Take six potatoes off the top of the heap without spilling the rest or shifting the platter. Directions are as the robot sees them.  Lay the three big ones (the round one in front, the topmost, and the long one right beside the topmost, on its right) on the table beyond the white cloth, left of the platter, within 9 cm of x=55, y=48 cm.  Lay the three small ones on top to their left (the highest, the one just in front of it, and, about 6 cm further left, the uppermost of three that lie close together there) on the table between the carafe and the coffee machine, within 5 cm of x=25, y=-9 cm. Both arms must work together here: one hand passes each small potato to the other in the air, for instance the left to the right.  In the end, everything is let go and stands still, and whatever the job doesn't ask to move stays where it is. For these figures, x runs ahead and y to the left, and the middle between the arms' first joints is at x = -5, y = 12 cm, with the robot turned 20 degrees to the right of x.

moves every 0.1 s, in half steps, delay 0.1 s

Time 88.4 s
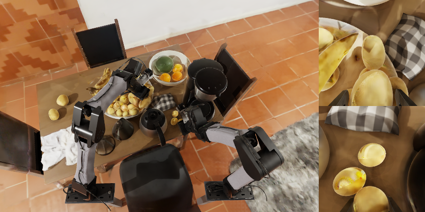C559 R524725361468578553586501551041 L474707396528591532576500435061

R498498499502500501514 L499498502502500501460
R501500498502500501512 L500498500500500500460
R501502496 L502498501500500500460
R501502496 L502496501501500498460
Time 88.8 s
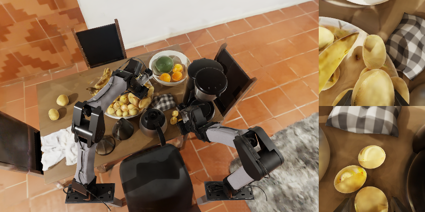C559 R524725361467577554586501551053 L474707396527591532576500435048

hold
R502486494 L499486497
R503472491 L497472497
R507454488 L493448491
R505440491 L491422490
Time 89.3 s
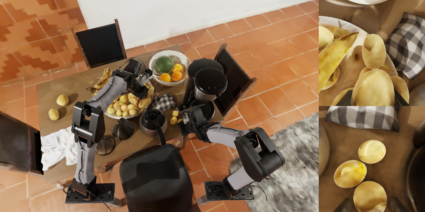C559 R525725360468579553586501551053 L473707395527591531576499435048

R504436495 L471420487508492496490
R501436498506500502500 L452420486515486495490
R497436503507500503500 L439426480515482495490
R494424504509500505500 L424436476515478495490
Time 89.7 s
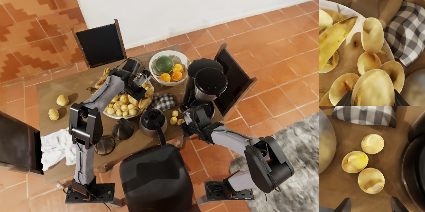C559 R527719355469580551586501551053 L467703390524593528579498439048

R493414502509500505500 L422450473515476495490
R490408498511502506500 L416462467511474498490
R488422504512502507500 L440462478510480497490
R489424500511502506500 L439460480511480498490
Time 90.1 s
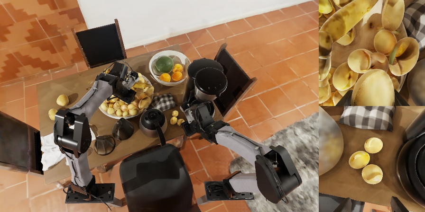C559 R528711354468580551586501552053 L457702385521593531585498447048

R491424495507502503500 L432462477511478498490
R490412492509502503500 L418464467511476498490
R489420502511502506500 L439460481513480499490
R492432504511502506500 L439462480513480499490
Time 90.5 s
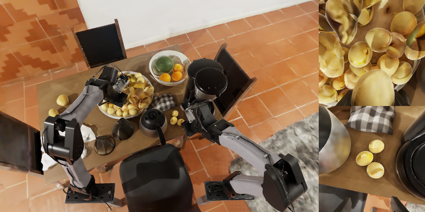C559 R527704351469580551585501552053 L446702380518593533590498457048

R493444502507502503500 L435468474511480498490
R494444498507502503500 L419472466509476499490
R490446503509502505500 L441468480511482498490
R492454505509502505500 L442470483513482499490
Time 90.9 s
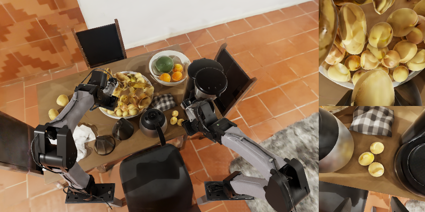C559 R527699350469580551586501552053 L435701375513593535594499467048

R493464506507502505500 L435474480511480500490
R493468506507502503500 L417478471509476499490
R493468506507502503500 L439474481511482500490
R493468506507500503500 L440478490511482500490
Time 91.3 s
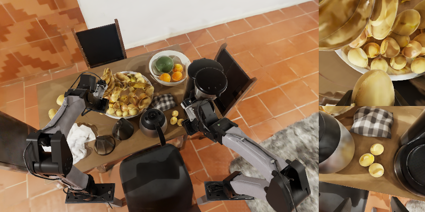C559 R527698350468580552586501551053 L424702371509593537598499478048

R496472505507500505500 L434484501511480500490
R499482504 L415490500511476500490
R499494502 L438488500510482502490
L442490506508484501490
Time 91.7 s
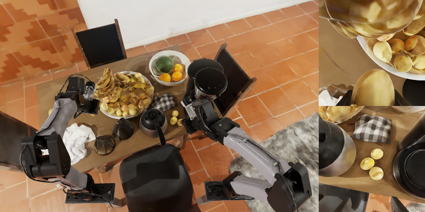C559 R526694350467577554586500551053 L413703370504592539600499490048

L435494514508484501490
L418500521508478501490
L438502517506484500490
L441502521506486500490
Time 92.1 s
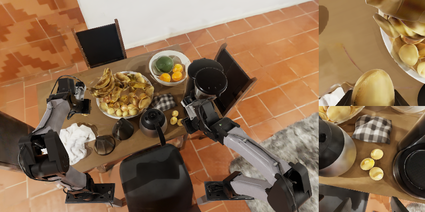C559 R526694350467577554586500551053 L402705371500592540600500501048

L433496526508484501490
L417498529508480501490
L436490529508486501490
L436484534509486503490
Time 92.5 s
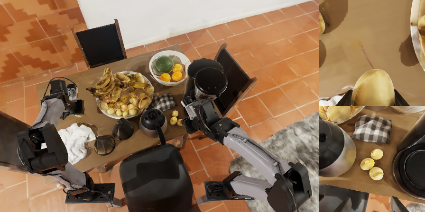C559 R526694350467577554586500551053 L390710372496593537599499513048

L428484537511482504490
L413488538511478504490
L421504535509480503490
L434514533509484503490
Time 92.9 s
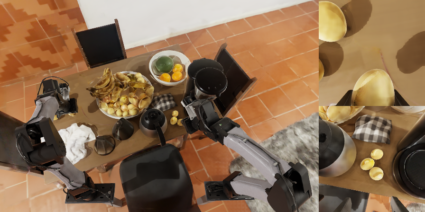C559 R526694350467577554586500551053 L381712375493592538598499521048

L457506529509490503490
L471508526509494503490
L480506525509496505490
L484514520507498505490
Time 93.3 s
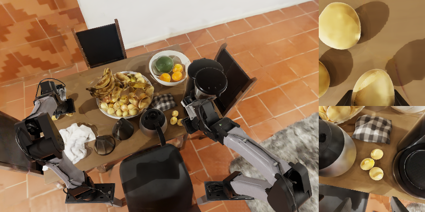C559 R526694350467577554586500551053 L376717378491592539597499525048

L488516510
L490518505
L491518501
L493518502
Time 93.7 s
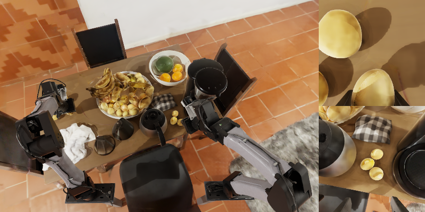C559 R526694350467577554586500551053 L375720380490591541597499525048

L493518502
L493514502
L494514500
L494514500
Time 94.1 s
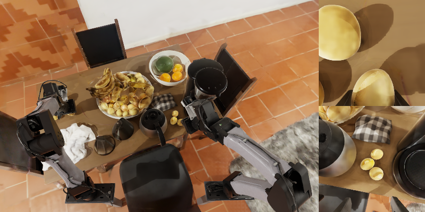C559 R526694350467577554586500551053 L375723380490591541597499525048

L494508500
L494506500
L494500500
L494500500
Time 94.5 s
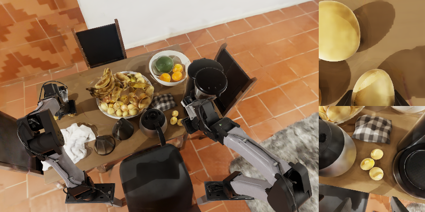C559 R526694350467577554586500551053 L375724380490591541597499525048

L494500500
L494500500
L494500500
L496498499
L496498499
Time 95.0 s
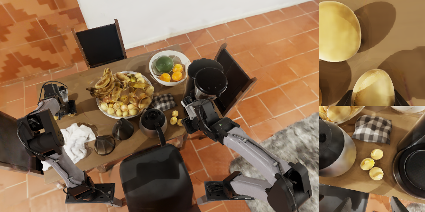C559 R526694350467577554586500551053 L374724380490591541597500525048

hold
hold
hold
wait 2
L499498502500500500517
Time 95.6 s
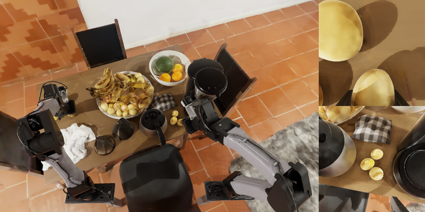C559 R526694350467577554586500551053 L374724380489591541597500526048

L499498502500500500517
L499498502500500500514
hold
hold
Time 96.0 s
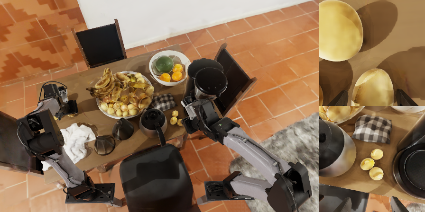C559 R526694350467577554586500551053 L374724380489591541597500526064

hold
L501476498
L501454496
L499424497
L495388509511500504500
L493354508515500506500
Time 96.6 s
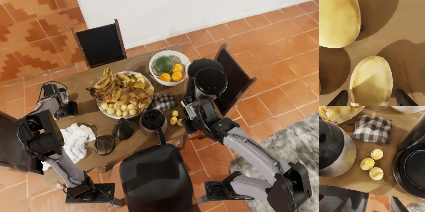C559 R526694350467577554586500551053 L375723376492593535596499526064

L497338503517500506500
L497354503515500506500
L499376504515502506500
L498420506511502504500
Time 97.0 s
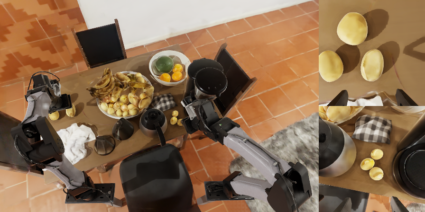C559 R526694350467577554586500551053 L375703375490593537596499527064

L498450506509502503500
L500464506509502503500
L500466506507502503500
L500466504507502503500
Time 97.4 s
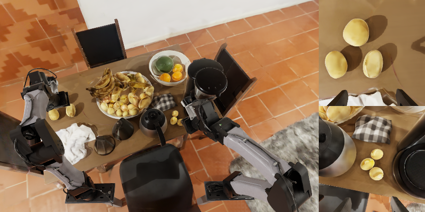C559 R526694350467577554586500551053 L375699375490592538596499528064

L500466506507502503500
L500470506507502503500
L500476504506502502500
L502488501
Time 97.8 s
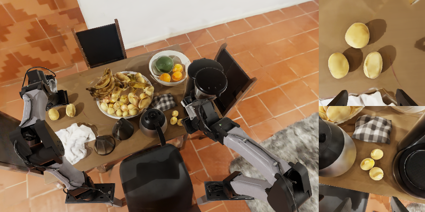C559 R526694350467577554586500551053 L374696376489591540596500528064

hold
hold
hold
hold
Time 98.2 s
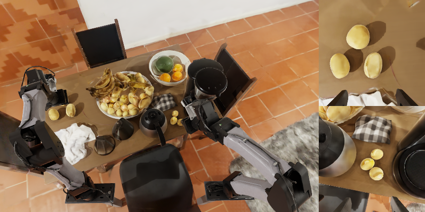C559 R526694350467577554586500551053 L374695376489591541596500527064

hold
hold
hold
hold
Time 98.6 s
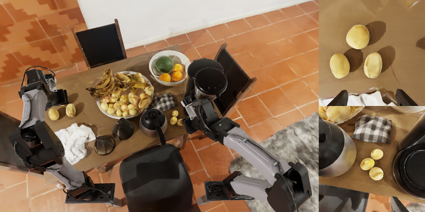C559 R526694350467577554586500551053 L374695376489591541596500527064

hold
hold
hold
hold
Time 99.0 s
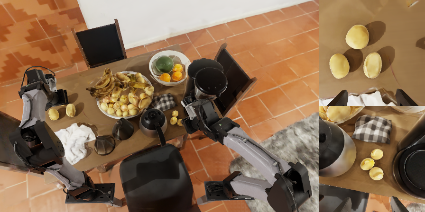C559 R526694350467577554586500551053 L374695376489591541596500527064

hold
hold
hold
hold
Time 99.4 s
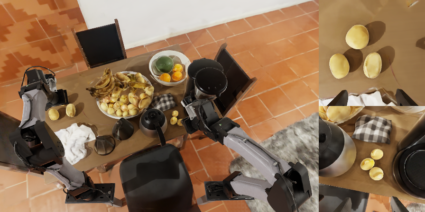C559 R526694350467577554586500551053 L374695376489591541596500527064

done
